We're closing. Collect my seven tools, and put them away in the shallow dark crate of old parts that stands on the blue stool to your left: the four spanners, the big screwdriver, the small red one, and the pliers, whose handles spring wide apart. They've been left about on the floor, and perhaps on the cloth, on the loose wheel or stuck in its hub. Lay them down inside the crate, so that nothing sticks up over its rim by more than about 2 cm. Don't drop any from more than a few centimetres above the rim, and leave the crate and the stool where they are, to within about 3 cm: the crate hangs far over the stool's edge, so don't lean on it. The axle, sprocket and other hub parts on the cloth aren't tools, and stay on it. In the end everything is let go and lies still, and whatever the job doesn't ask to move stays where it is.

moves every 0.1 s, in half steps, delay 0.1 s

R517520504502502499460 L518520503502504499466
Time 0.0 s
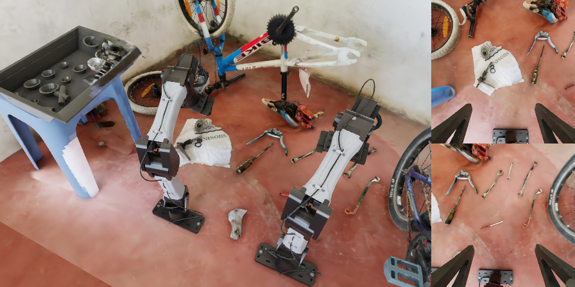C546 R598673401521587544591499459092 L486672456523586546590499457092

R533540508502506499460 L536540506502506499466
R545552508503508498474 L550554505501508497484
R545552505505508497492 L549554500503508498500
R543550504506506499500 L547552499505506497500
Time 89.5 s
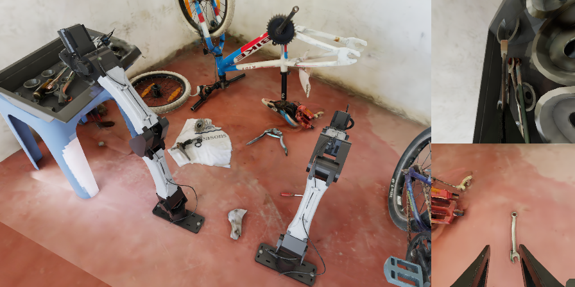C546 R636732474541569560581502442045 L385623462442537573548588494004

R531544486488506500500 L476522491490492499497
R530546484488506500500 L476524491490492499497
R527544483488506500500 L476520491491492501497
R526540482489506502500 L479510489494492501497
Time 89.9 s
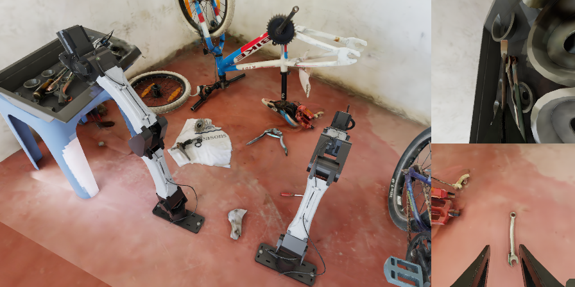C546 R638733474541570559581501442045 L384626462443540572550586492004

R524536483491506501500 L483508487495494503497
R524534483491508501500 L483506487495494503497
R522534482491508501500 L483506487495494503497
R522534482491506501500 L484504489495494503497
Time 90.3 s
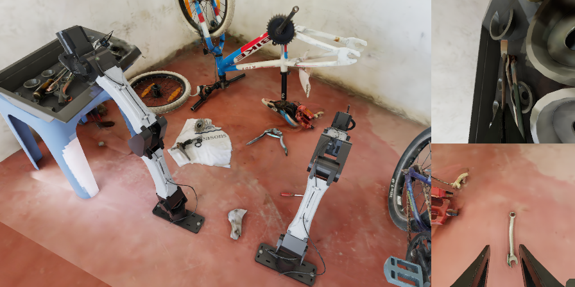C546 R638734474541570559581501442045 L383626462443540571550586491004

R518532484491506501500 L487504490497494502497
R513520487493504500500 L489502493497496502497
R507506496 L494500494
R504496500
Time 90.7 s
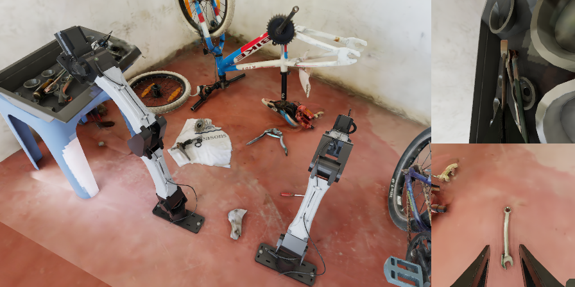C546 R640738472541573555580500440045 L381627461441541569549587491004

R503496501
L502496499
L503496501
hold
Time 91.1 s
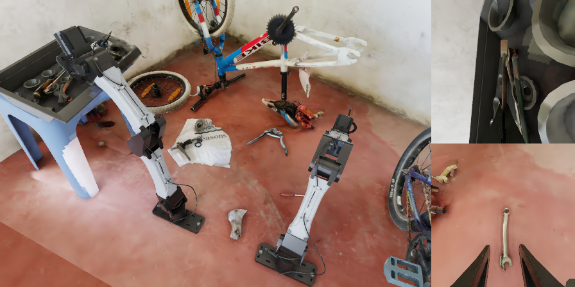C546 R641738472542572555580499440045 L381627461440541569549587490004

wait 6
L502498499501500502540
L502498499501500502540
L502500499500500500526
L505506497
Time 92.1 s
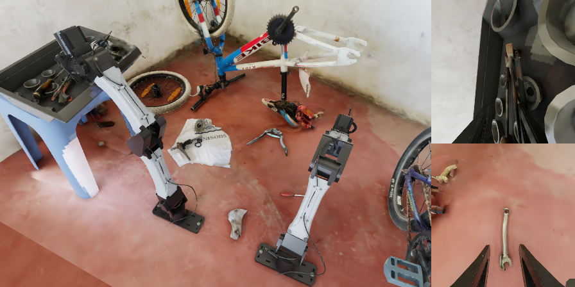C546 R641738472542572555580499440045 L381626461440540569548587491043

L503506498
L503506498
L503506501
L503506501
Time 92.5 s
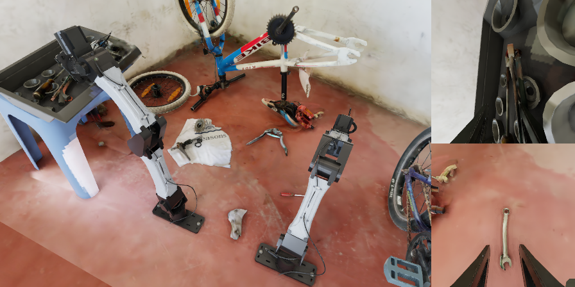C546 R641738472542572555580499440045 L381626461439540569548588491045

L523464502513504506500
L544422506526506515500
L568392507535510518500
L589378511542514519500
L593396511538516512500
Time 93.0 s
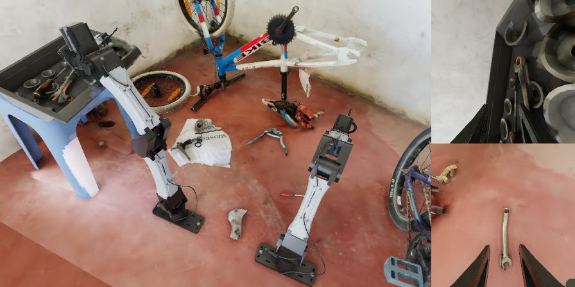C546 R641738472542572555580499440045 L389614462439525575539592501045

L593416513532518506500
L584444519525518499500
L577456523523518495500
L552468515517512494500
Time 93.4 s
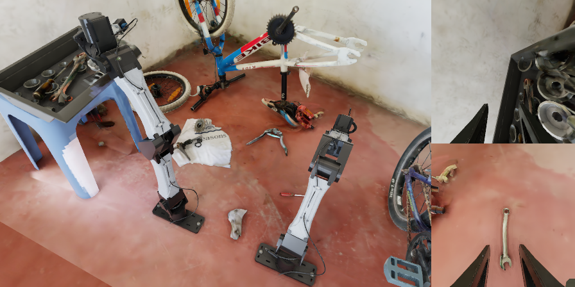C546 R641738472542572555580499440045 L403603463445513583536593509045

L554474511515512493500
L561476514514512492500
L578480516514516489500
L582482511513516487500
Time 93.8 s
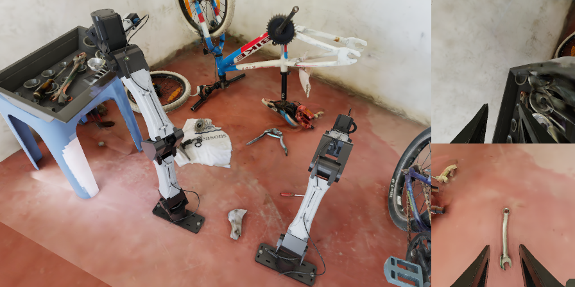C546 R641738472542572555580499440045 L416600466455509589539591511045

L581492509509516485500
L577504514505516481500
L570522523500516477500
L566528527497514476500
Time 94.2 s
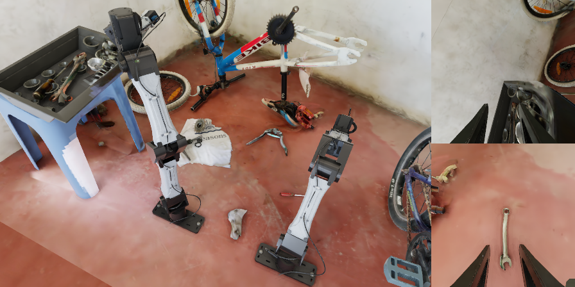C546 R641738472542572555580499440045 L432599467467509594546588508045

L563534527495514477500
L562536525493512476500
L561540526491512477500
L560542529491512477500
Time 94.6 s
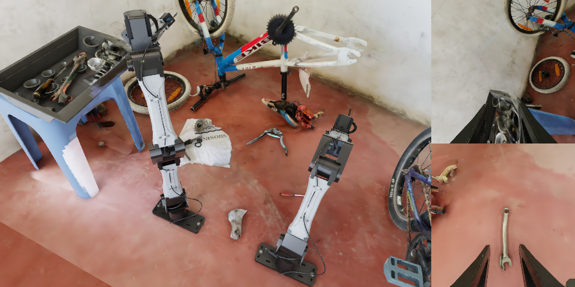C546 R641738472542572555580499440045 L445604470479517596555584498045

L558548530489510479500
L558550530486510478500
L557550531487510480500
L555552532486508481500
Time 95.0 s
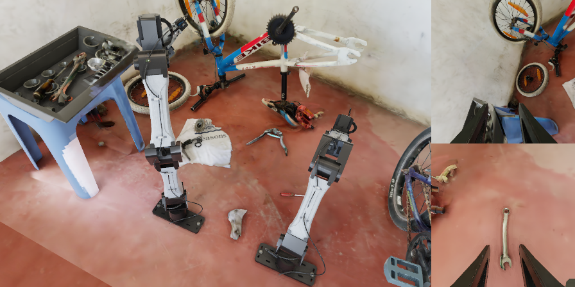C546 R641738472542572555580499440045 L455612473488525596560579487045

L556554534486508481500
L556552534487508482500
L556554534487506482500
L556552534488506484500
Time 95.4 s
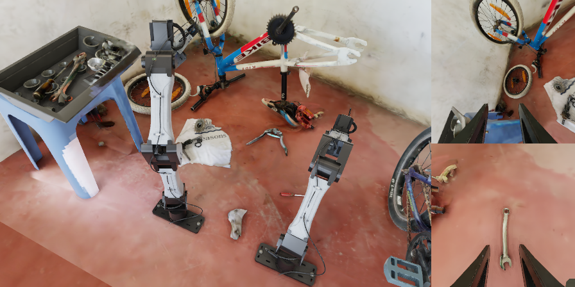C546 R641738472542572555580499440045 L465622477498535593564572474045

L555548532488506484500
L555550532489504486500
L558552533489504486500
L557560535486504485500
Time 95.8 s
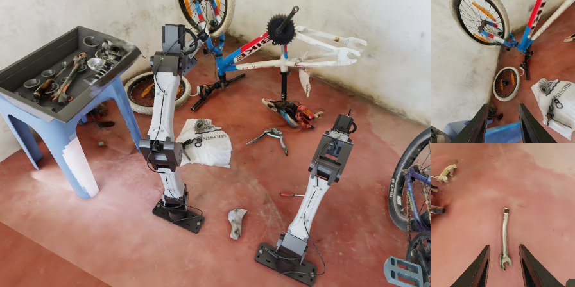C546 R641738472542572555580499440045 L475631480505543590566566465045

L557558535487504487500
L558560537487504487500
L559566539485504488500
L560570540485502488500
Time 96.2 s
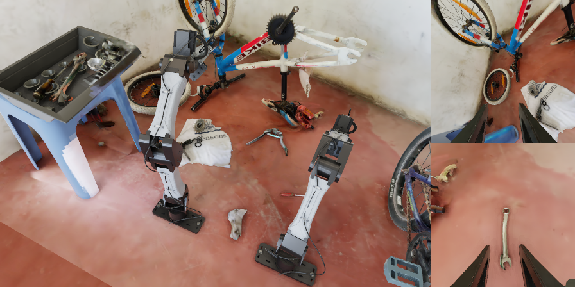C546 R641738472542572555580499440045 L484640483512549587568560457045

L562574539484502489500
L561574538484502489500
L561574538484502489500
L561574535485502488500
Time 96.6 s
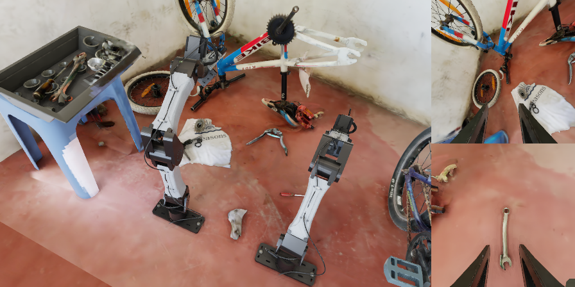C546 R641738472542572555580499440045 L493650487517555582568554450045

L563576534485502488500
L564578531484502489500
L564580531484502489500
L564580528484502489500
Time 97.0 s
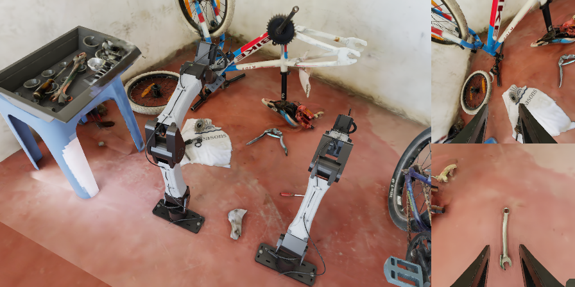C546 R641738472542572555580499440045 L503662490522560577569547444045

L563582527484502489500
L565582526484502489500
L566584523484502489500
L567584522483504487500
